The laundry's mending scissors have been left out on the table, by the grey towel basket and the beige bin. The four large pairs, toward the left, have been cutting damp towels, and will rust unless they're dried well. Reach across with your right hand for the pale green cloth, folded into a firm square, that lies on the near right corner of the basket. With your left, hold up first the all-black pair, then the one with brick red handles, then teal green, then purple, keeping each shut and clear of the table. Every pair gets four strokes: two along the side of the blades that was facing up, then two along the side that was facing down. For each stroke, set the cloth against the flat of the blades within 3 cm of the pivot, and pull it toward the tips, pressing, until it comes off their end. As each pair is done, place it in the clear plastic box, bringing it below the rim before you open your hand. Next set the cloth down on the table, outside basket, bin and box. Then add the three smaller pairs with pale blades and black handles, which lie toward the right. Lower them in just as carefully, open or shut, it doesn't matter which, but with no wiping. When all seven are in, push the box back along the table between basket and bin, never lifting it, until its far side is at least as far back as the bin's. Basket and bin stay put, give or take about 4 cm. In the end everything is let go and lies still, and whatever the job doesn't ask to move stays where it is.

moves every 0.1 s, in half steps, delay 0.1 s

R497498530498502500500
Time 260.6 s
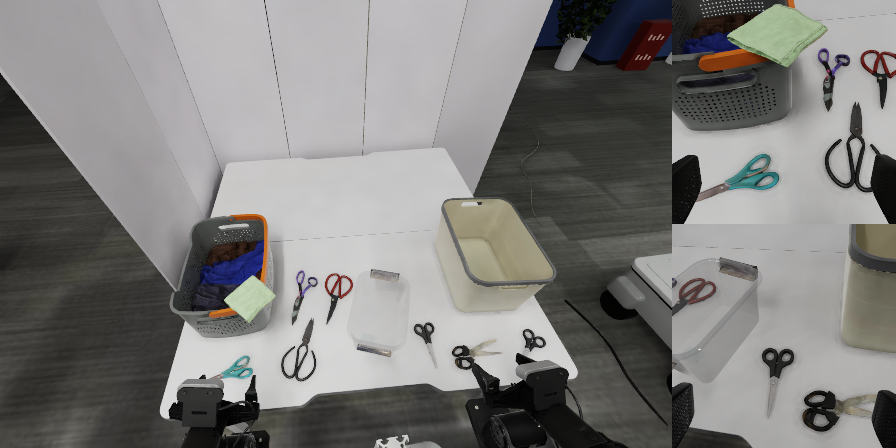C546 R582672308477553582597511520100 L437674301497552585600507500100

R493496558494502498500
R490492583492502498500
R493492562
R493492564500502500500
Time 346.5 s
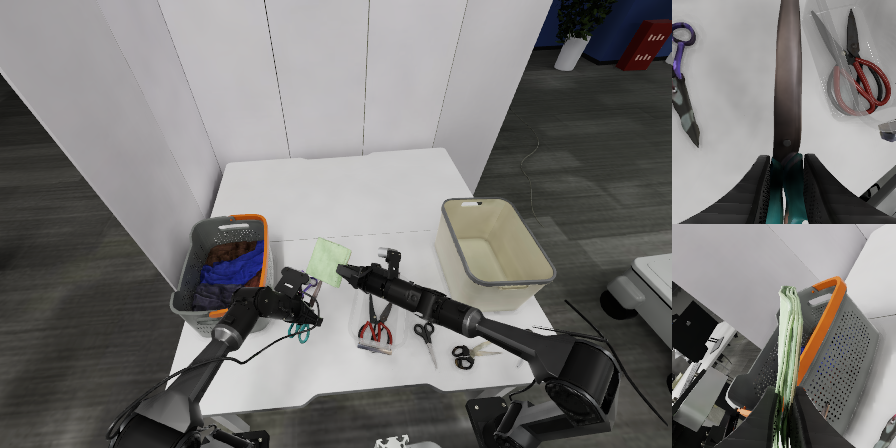C546 R498655358417516554545576547007 L477683344536586535584486448018

R491504488 L511486520510506502490
R491504488 L511486520510506502490
R491502488 L509486518510506502490
R496498492 L509488516508506500490
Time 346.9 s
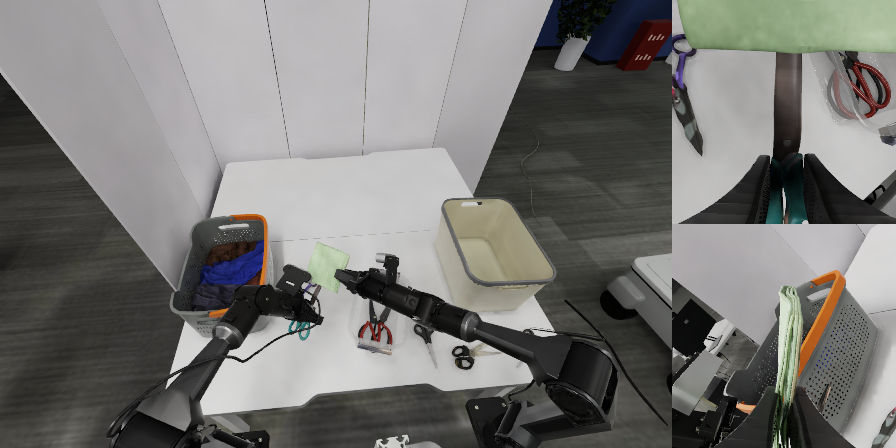C546 R497657356417516554546575547007 L477682346536586537583488446018

R498494496 L507492514508504500490
R498494498 L507492514506502500490
R498492500 L507494512
R498492500 L507494512
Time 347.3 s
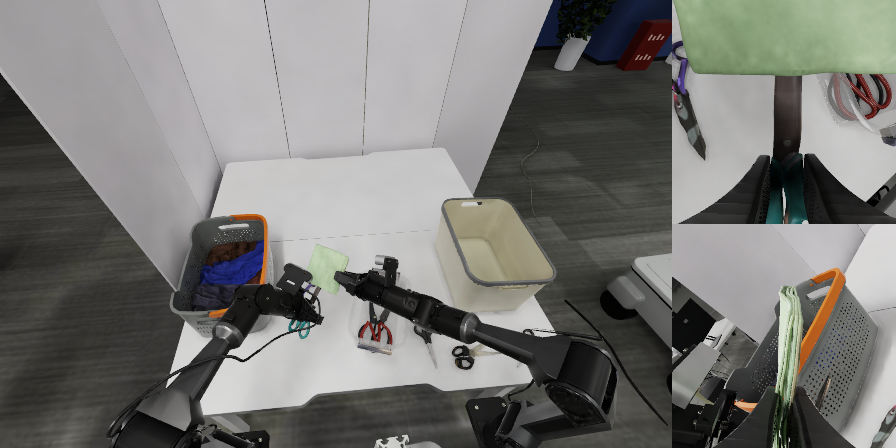C546 R497658356417516554545575547007 L478682346536585537582489444018

R498494500 L506494510
R500496500 L504496506
L502498502
hold
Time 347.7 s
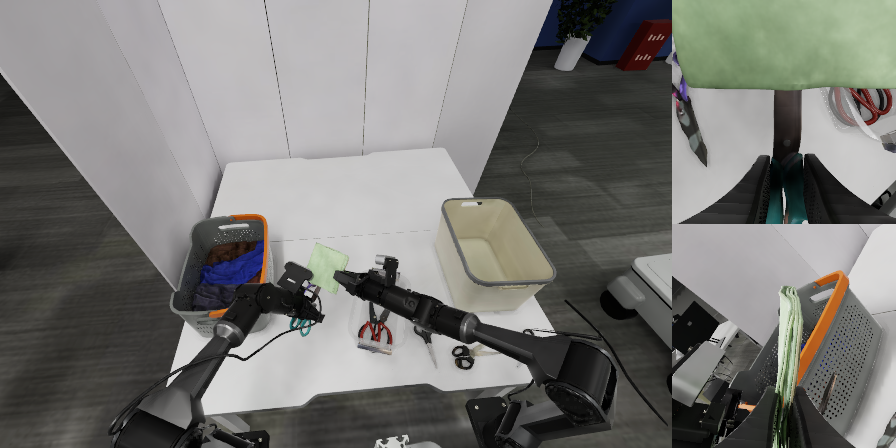C546 R497657356417515554544576548007 L478681347537585539582490444018

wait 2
R495526486
R489554474
R489550476
R506554500
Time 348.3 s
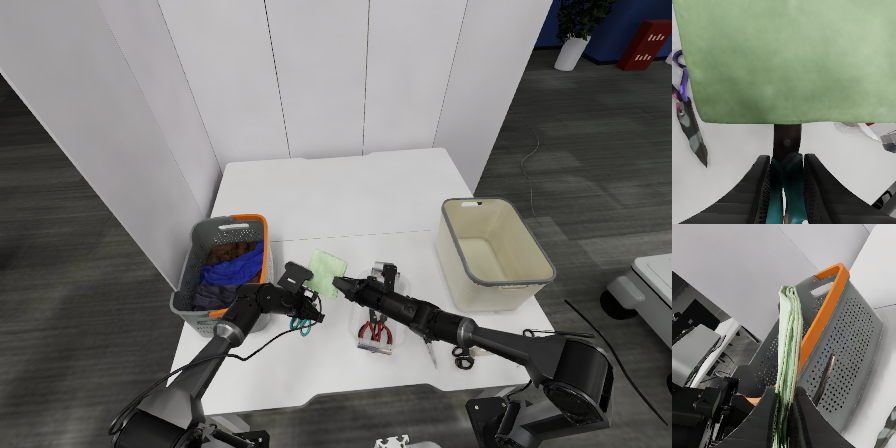C546 R495663352417515553544576547007 L478681347537585539582490444018

R521556521
R519540521
R515524517
R515518517498502494494
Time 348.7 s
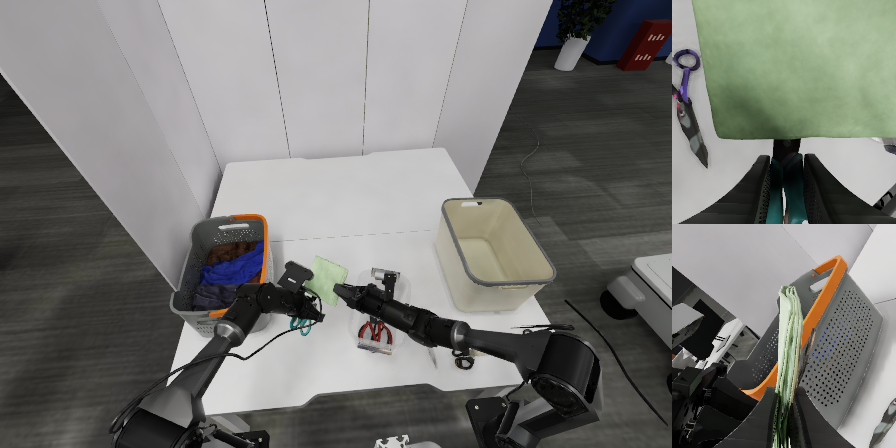C546 R496667353415511552541577550007 L478681348537585539582490444018

R526508535498504494494
R534498553498504494494
R543488568498506494494
R550482578498508492494
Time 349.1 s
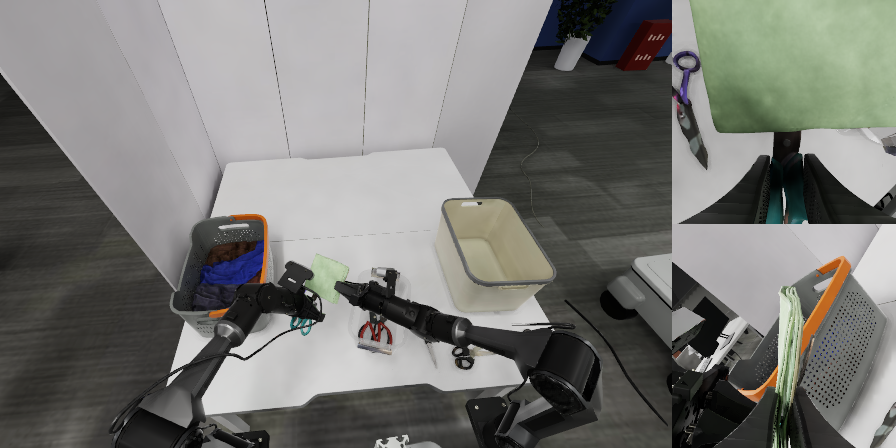C546 R498665356414510551539577551007 L479681348537584539582490444018

R547486572496508492494
R545488564496508492494
R541488560496506492494
R537486558498506494494
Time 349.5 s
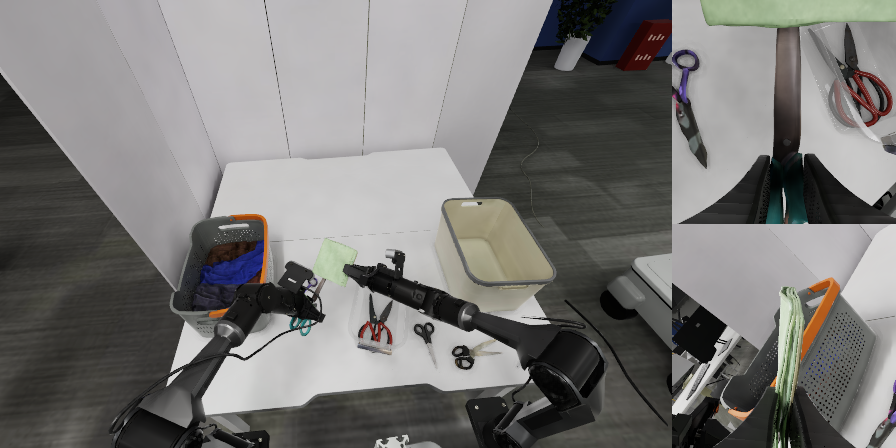C546 R504661366415511552540577549007 L479681347537585538582490444018

R524460545498506494494
R513434531498506494494
R492450494498506496494
R476472461
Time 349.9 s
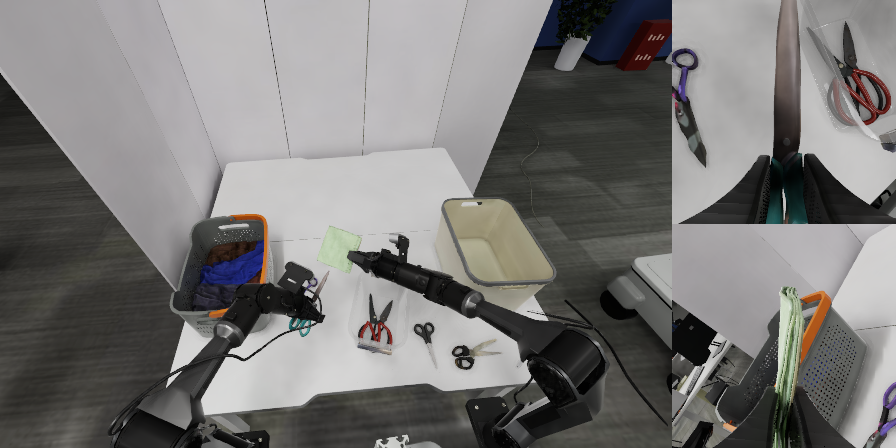C546 R505654371416514553543577547007 L478681347537585538582490444018

R470492449
R470516445
R474532445
R476536447
